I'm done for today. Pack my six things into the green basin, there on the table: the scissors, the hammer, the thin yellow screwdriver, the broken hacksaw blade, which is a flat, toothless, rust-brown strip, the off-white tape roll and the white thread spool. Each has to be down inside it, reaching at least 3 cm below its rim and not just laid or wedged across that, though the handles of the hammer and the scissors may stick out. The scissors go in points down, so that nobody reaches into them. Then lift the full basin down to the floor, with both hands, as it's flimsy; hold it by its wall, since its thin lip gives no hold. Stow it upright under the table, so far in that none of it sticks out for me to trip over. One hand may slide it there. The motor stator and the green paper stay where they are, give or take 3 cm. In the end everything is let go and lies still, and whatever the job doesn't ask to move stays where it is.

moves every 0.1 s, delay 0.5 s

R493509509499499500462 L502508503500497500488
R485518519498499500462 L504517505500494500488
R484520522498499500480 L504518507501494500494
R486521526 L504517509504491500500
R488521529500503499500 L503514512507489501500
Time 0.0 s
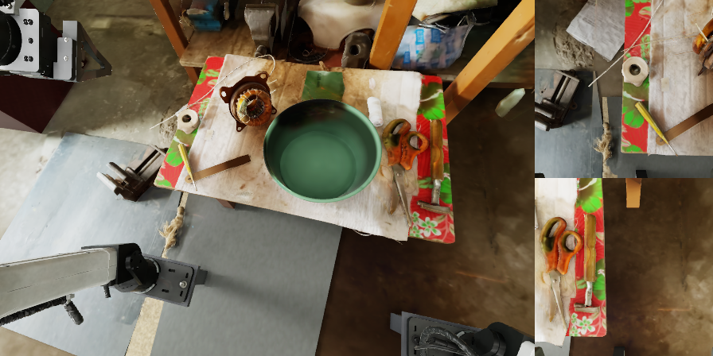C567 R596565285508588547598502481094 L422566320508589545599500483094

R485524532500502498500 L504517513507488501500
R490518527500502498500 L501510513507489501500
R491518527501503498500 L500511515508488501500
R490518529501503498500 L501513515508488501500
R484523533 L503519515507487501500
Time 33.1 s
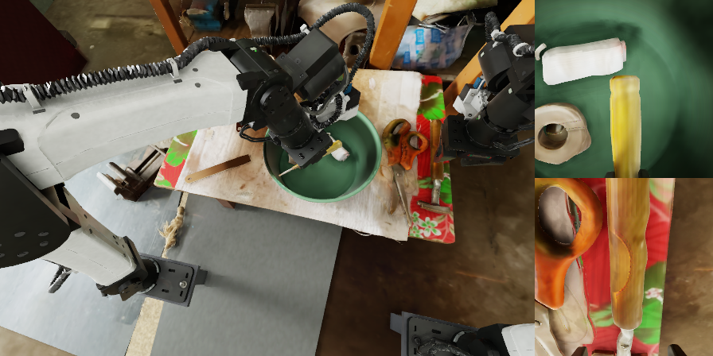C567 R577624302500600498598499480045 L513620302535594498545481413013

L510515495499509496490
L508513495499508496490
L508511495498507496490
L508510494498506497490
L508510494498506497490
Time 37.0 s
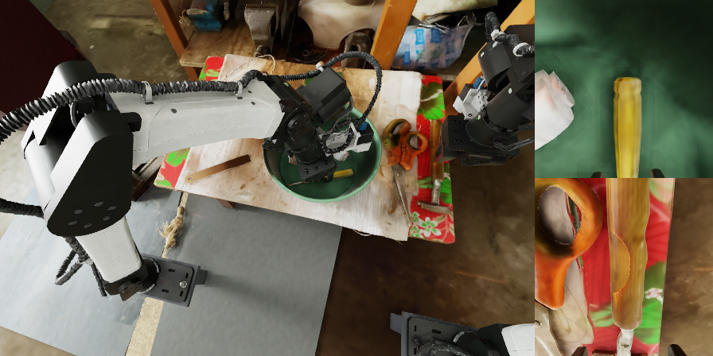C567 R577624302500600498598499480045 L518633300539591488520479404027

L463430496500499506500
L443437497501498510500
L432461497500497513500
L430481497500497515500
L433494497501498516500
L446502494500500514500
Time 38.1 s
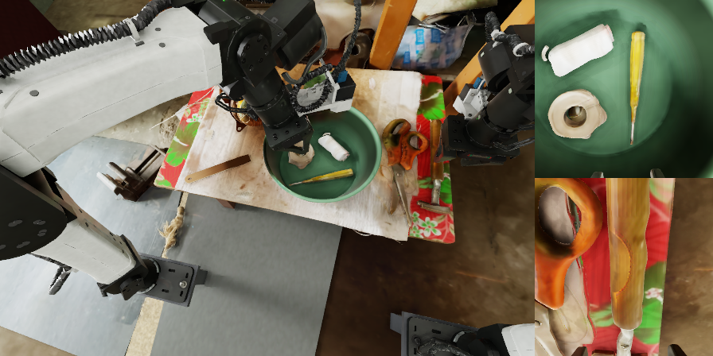C567 R577624302500600498598499480045 L500607304532595493527484405027

L450510494502501512500
L443514495501500513500
L453510496501500511500
L455512497502501511500
L455515496502502511500
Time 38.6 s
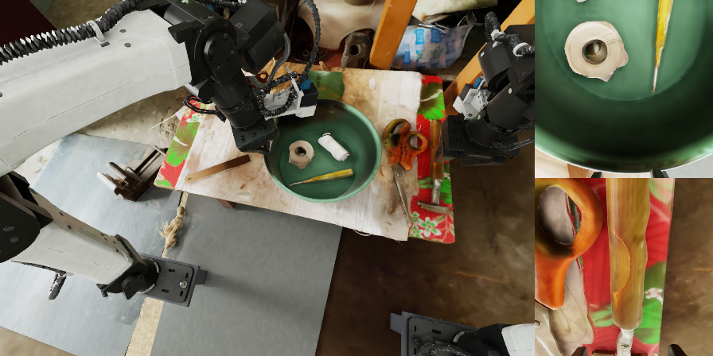C567 R577624302500600498598499480045 L487609306524597495530488405028

L451519497502501511500
L460514500503501509500
L467511502504501508500
L472508501505502507500
L472508501505502506500
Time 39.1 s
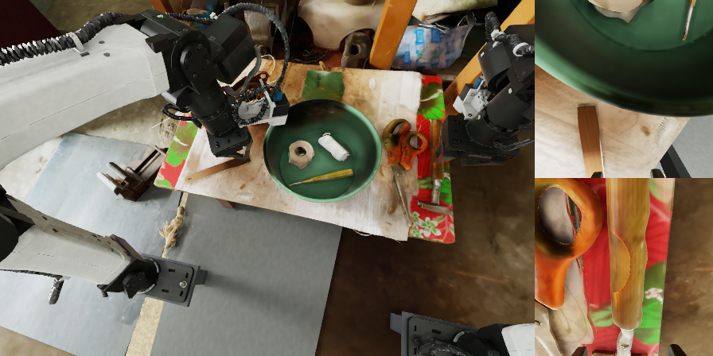C567 R577624302500600498598499480045 L470616305512599494533490406028

L472507499504502506500
L476506500503502506500
L479505499503501505500
L481504498502501505500
L481504497502501505500
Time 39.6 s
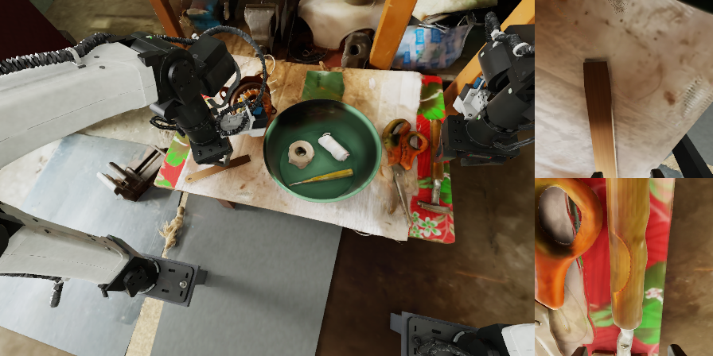C567 R577624302500600498598499480045 L460622306505600496534494406028

L482503497502501505500
L481503497502501505500
L483502497502501504500
L485500496502501504500
L488499496502501504500
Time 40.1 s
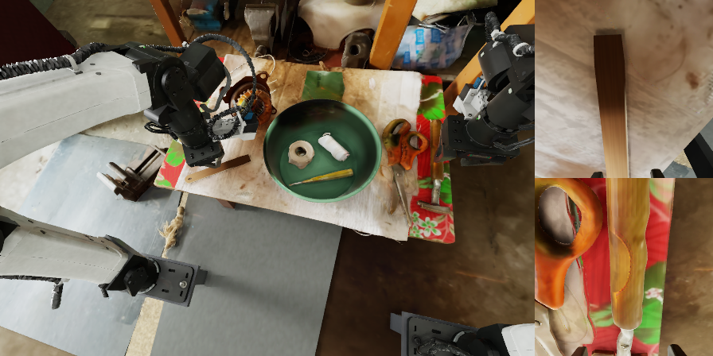C567 R577624302500600498598499480045 L457624307503600497534496406028

L489498495501501503500
L489499495501501503500
L490499494501501503500
L491498495501501503500
L494499497
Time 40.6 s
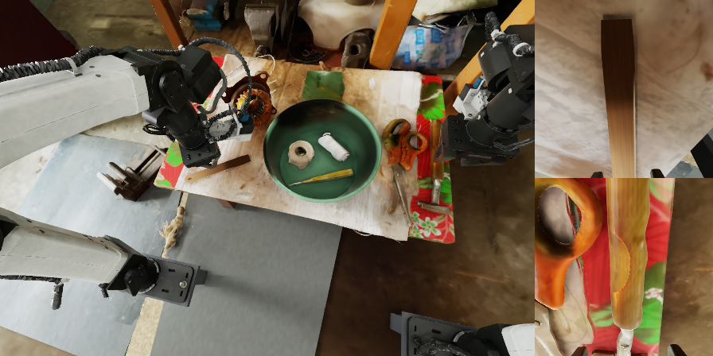C567 R577624302500600498598499480045 L454625307501600498535498406028

L496500498
L497501497
L498501497
L499501497
L499500497
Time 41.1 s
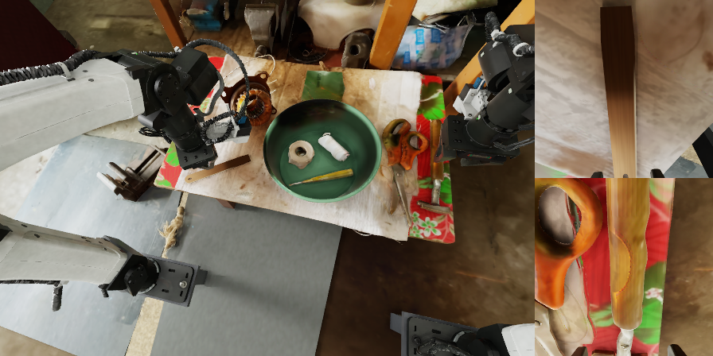C567 R577624302500600498598499480045 L453625307500600500534500406028

L499500498
L499500498
L499500498
L499500498
L499500498
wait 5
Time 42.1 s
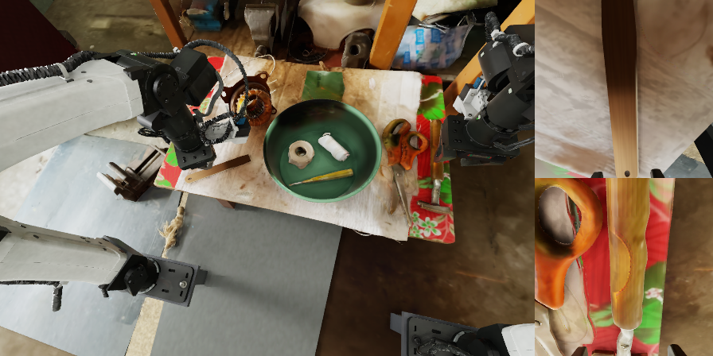C567 R577624302500600498598499480045 L452625306499600500533500406028

hold
R500510499 L504510503500500500517
R500519499500501500500 L506518506500501500517
R500520498 L507519506500501500509
R500524497 L508523508
R500523498 L509523509
